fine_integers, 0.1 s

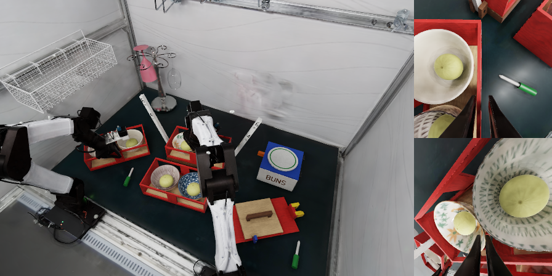R 402 28 86, 20 27 -94, -37 -87 -33, 11. L 239 309 67, 35 -35 -87, -68 -74 2, 22. Camera -134 -299 817, 61 30 -73, 44 -90 0
40244,2750,8618,-27610,5871,-2065,1089,23908,30902,6748,26615,-10273,6905,2231

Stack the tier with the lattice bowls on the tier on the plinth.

40067,2256,13511,-27621,5895,-2172,1006,24486,31079,5785,26671,-10355,7136,2242
